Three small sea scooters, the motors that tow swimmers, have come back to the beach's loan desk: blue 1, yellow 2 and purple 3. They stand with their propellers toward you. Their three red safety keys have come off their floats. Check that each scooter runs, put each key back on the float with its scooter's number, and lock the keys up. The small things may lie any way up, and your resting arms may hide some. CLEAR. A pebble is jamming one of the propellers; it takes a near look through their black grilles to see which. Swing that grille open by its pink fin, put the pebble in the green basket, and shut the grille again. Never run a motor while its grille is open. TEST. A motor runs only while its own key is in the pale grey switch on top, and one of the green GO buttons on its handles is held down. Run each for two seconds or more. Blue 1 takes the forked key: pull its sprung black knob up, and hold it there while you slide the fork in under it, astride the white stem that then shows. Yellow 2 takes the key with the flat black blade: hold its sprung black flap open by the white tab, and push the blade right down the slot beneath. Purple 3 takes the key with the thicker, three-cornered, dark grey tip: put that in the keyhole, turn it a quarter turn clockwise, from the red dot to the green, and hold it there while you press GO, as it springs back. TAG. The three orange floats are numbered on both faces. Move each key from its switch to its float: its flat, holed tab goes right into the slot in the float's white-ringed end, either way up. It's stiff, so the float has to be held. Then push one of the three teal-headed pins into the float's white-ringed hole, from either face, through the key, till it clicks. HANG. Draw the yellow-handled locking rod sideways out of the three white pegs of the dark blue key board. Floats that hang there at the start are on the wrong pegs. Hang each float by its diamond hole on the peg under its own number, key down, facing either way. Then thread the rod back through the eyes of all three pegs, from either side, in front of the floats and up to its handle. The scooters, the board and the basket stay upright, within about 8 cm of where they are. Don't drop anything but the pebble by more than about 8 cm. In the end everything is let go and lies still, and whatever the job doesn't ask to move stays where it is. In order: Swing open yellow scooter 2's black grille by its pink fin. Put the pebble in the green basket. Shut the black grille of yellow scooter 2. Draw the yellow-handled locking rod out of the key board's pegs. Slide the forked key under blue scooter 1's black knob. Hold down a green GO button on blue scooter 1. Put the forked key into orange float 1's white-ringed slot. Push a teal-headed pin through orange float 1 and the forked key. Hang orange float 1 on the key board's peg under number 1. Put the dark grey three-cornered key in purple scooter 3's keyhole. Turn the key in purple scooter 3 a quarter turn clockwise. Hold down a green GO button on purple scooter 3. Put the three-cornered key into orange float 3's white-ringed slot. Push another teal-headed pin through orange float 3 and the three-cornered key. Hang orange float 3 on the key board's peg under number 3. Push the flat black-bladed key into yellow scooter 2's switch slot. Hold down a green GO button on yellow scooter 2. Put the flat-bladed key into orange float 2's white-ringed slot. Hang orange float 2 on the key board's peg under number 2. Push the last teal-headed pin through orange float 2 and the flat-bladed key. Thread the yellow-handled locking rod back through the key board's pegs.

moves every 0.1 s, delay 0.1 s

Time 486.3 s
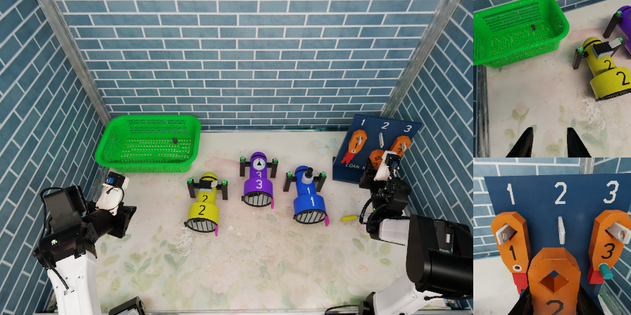C551 R611679385521503598598501479040 L425666339516567573595509471032

R507484506507503498490 L499504493497502496500
R507484505507503498490 L500504494497502496500
R507483503507503498490 L503503494497502496500
R506483501507503498490 L505503495497503496500
R506483500507503498490 L507503494497503496500
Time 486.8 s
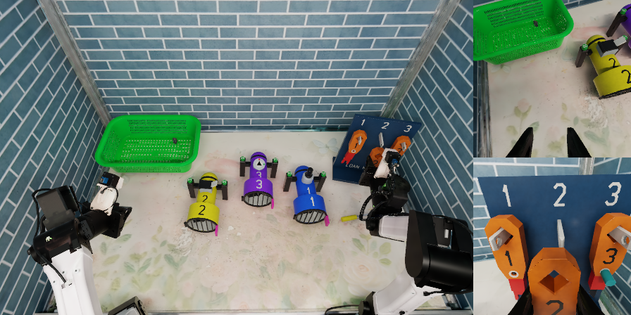C551 R612679387521502598598501479040 L422666339516568572596507472032

R506483499507503498490 L507503494498503496500
R506484499507502498490 L507503494498502497500
R505485499506502499490 L506503495498502497500
R503489500505501499490 L505503495498502497500
R502493500 L504502496
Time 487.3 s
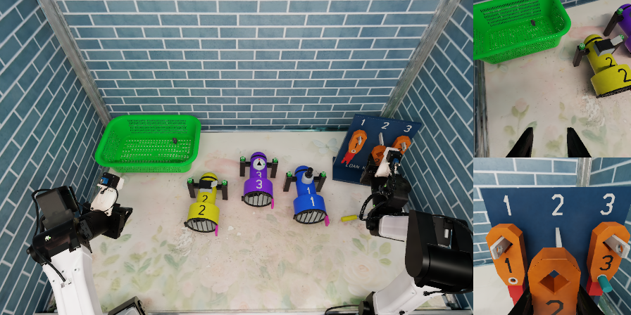C551 R612676387522498597597501478040 L423667339518568571595505470032

R502497500 L503501498
R501501500
R501502500
R500502500
R500502500
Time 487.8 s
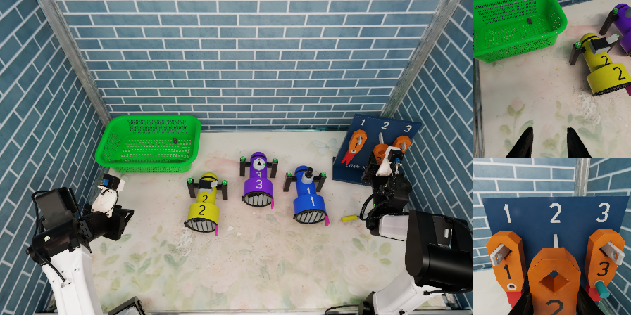C551 R613674387523495597597501477040 L423667338520569570595503469033

hold
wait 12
R501500502
R502499503
R503499505
R503499506
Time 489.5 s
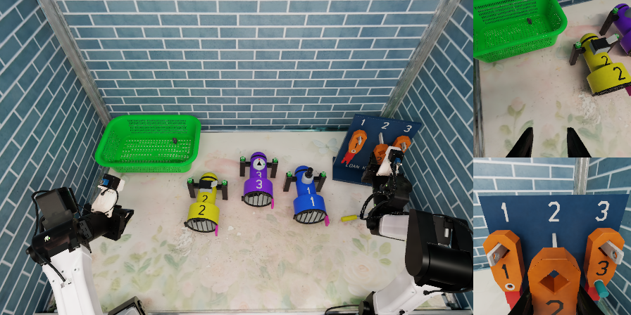C551 R613674387523496597597501477040 L423667338520569570595503469033

R502500506
R501501505
R500502503
R499501502
hold
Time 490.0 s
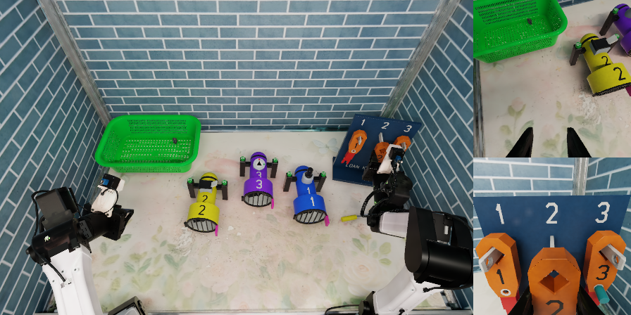C551 R614674389524496597597501476040 L423667338520569570595503469033

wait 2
R499500504
R500500506
R500500508
R500500508
R500501508
